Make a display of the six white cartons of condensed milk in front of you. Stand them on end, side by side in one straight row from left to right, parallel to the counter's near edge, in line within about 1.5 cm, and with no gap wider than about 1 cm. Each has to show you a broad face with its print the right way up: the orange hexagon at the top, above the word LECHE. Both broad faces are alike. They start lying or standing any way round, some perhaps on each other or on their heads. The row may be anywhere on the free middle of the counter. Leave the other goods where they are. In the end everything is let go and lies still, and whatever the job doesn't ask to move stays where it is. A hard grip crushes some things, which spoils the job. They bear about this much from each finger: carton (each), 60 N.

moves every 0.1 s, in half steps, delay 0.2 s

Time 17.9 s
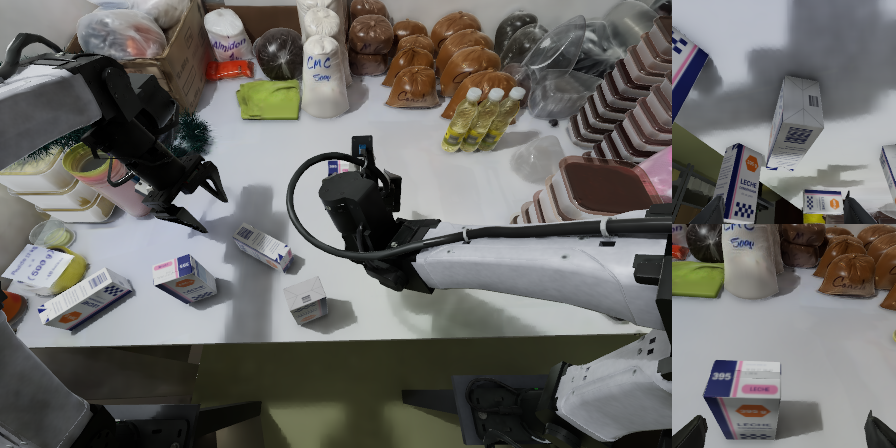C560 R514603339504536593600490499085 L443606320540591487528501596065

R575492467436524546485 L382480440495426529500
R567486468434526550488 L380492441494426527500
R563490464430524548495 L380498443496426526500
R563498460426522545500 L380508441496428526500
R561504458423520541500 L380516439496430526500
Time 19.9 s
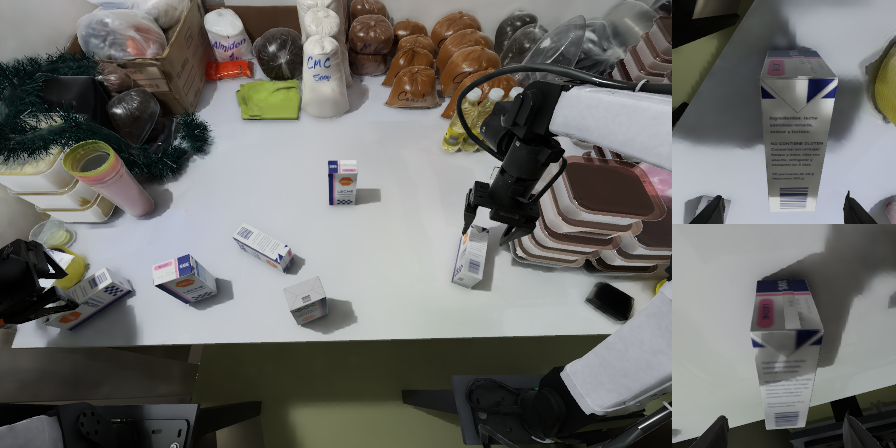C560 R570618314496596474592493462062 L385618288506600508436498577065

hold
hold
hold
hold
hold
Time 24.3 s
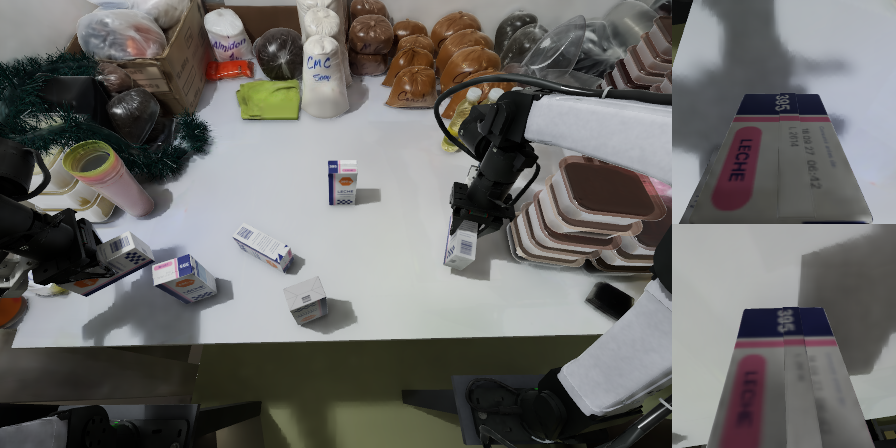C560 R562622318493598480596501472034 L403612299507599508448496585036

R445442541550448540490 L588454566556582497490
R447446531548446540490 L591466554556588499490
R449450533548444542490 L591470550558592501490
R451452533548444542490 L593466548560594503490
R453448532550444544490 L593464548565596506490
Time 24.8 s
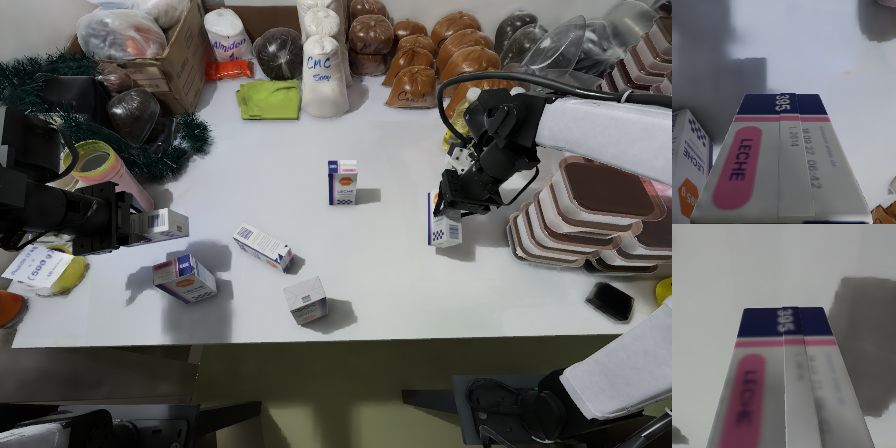C560 R554621328477597503597523503034 L418607314517592536490465593036

R455446534552444543490 L592464546567596506490
R451442533554444545490 L592464544571596508490
R449438533556442545490 L592466542571596508490
R447438531554442547490 L594474540571596510490
R445440531554440547490 L594482536571596510490
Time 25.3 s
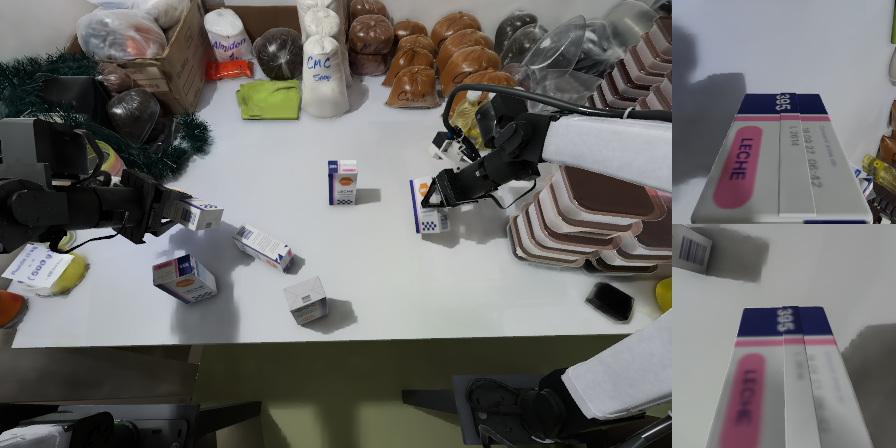C560 R549621336455587518584536540034 L432605325538574555539433563036

R442450529552440547490 L595484534575596509490
R442460525550438548490 L595480532579596509490
R442462523548438548490 L597480529583594507490
R440452527553438549490 L597476529585592504490
R439440538559440553490 L597472531589590502490
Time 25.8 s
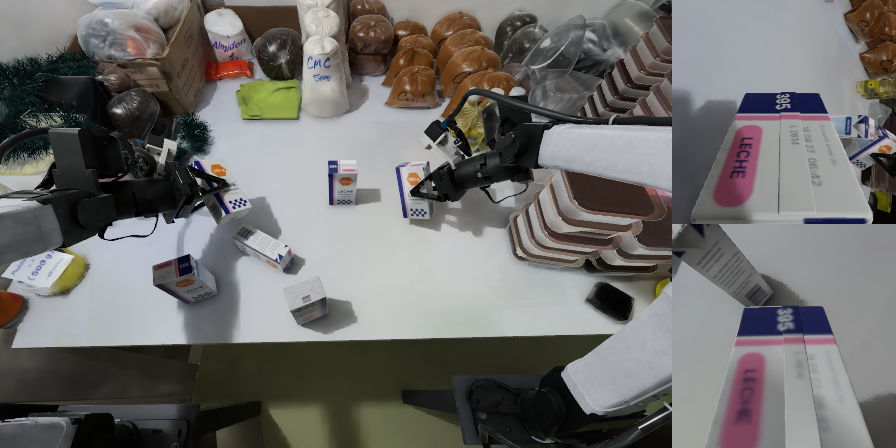C560 R543620343434571523561534571034 L445607334561556557564423508036

R438434542563440553490 L598462537594590500490
R435442534559442551490 L596456544602588495490
R432448526557444551490 L594458542604586491490
R436456520552450545490 L594474536601582489490
R435462512546456542490 L591486528599580487490
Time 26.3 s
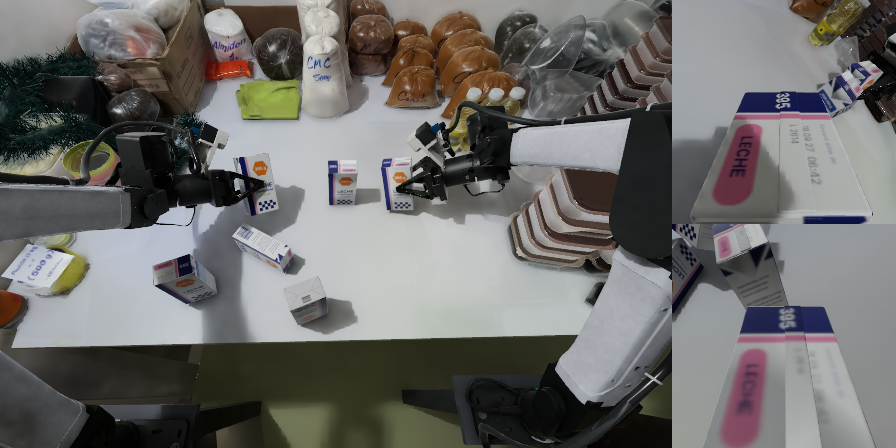C560 R534623350413548512525521595033 L462614344585534540552442438036

R436468502535466533490 L594494520595576483490
R437474496527474528490 L594498514593572482490
R451472492516482521490 L586492500573558481490
R467470491506486518490 L576488491553544485490
R477470490501490514490 L547474488533530487490
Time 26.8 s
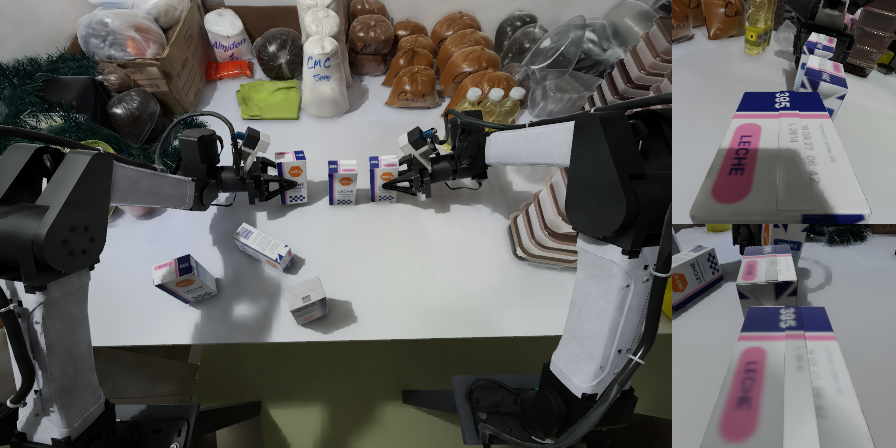C560 R526624354406533504505501600033 L478623353598516514517483403035

R481470492501490514490 L527470492523520490490
R481470492501490514490 L514470495515514493490
R479468492501490514490 L508468499511512493490
R481470494501492514490 L508466499512512495490
R484470495501492512490 L508468499512512495490
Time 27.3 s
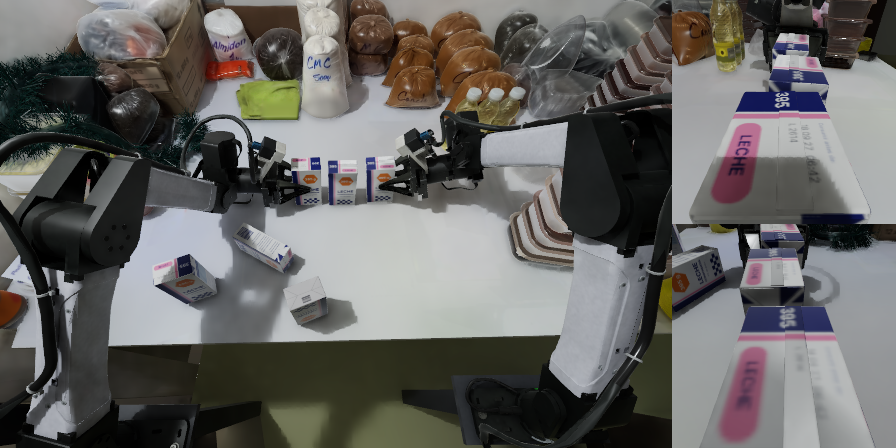C560 R525624354405532503503500600033 L485624352599511505506496400035

R492470499501496512490 L508470497512510495490
R500474504503498508490 L506478497508506495490
R502480504503500506490 L504486498504504498490
R504484504 L504492498
R504488504 L502496500
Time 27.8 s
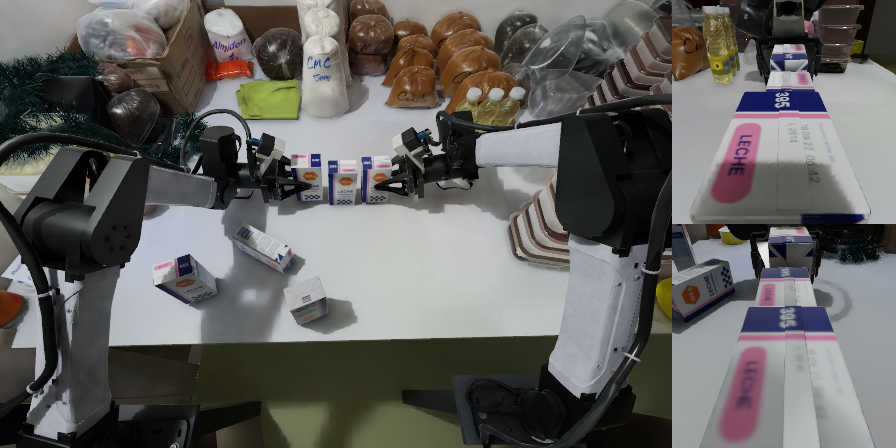C560 R522622352404528499499500600033 L485621352600509501501502400035

R505490506
R504492504 L500496502
R504492504 L500496502
R502492502 L500496502
R500492502 L500496502
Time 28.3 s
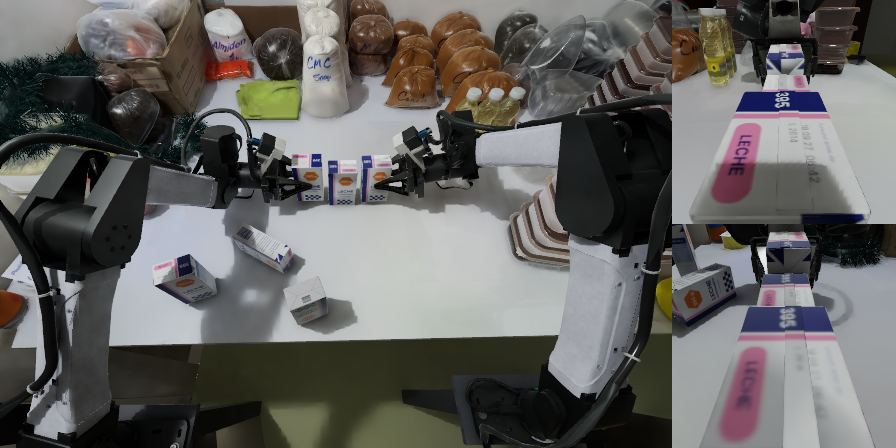C560 R522621352404526499499501600033 L486621352600508500500501400035

R500494500 L498496502
R500494502 L500496502
R500494500 L500496502
R502494500 L500496502
R502494500 L500496502
R502494500 L500496502
R502496500 L500496502
L500496502
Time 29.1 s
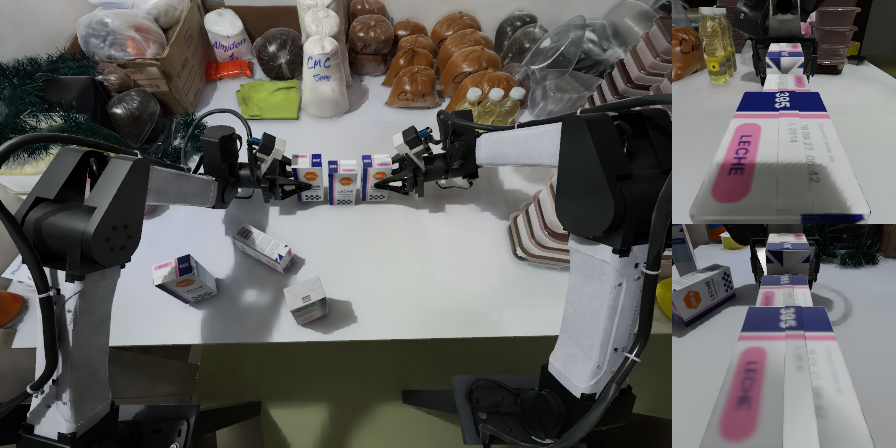C560 R522621352404526499499500600033 L486621352600508500500501400035

L500496502
L500496502
L500496500
R492514499498500504490 L510504499
R486524497499498510490 L520514496504502500490
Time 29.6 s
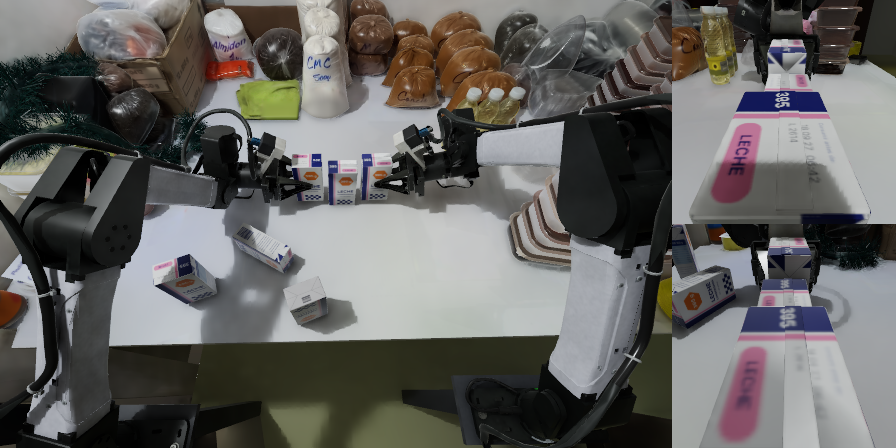C560 R522620352403526499499500600033 L486621352600509501501501400035

R485532491493498509490 L520518494
R490542481482498506490 L514528497
R492548481482498504490 L504532500
R492550481484498503490 L498536504
R492550481482498502490 L498538502
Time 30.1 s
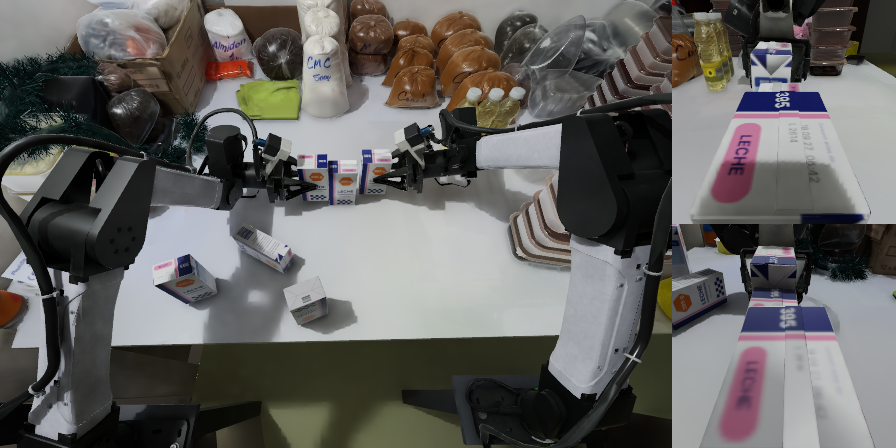C560 R521619355403523502500493600033 L489620351600508499499504400035

R492550479482498500490 L498538502
R492548481482498500490 L498538502
R492548481484498499490 L496538502
R492548483484496499490 L498538502
R492548483484496499490 L498534500494498501490
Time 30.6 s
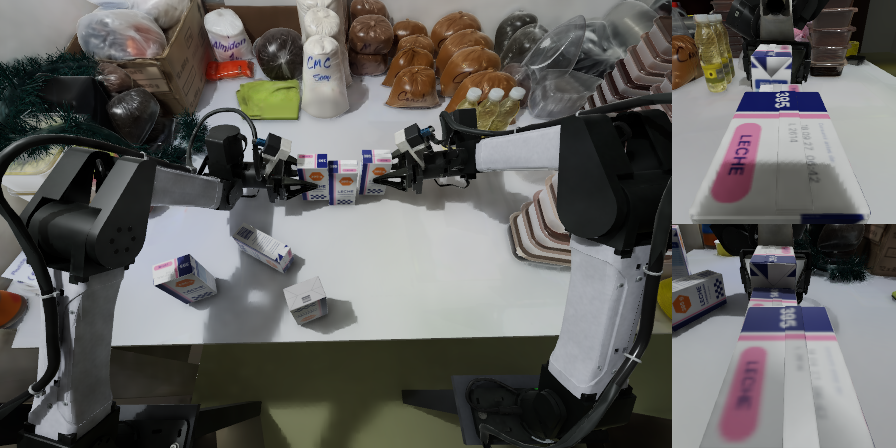C560 R521619355402522502500493600033 L489620351600508499499505400035

R493542485488498501490 L496522500
R493530489494498501490 L498508500
R495512492
R498506496
R498504498
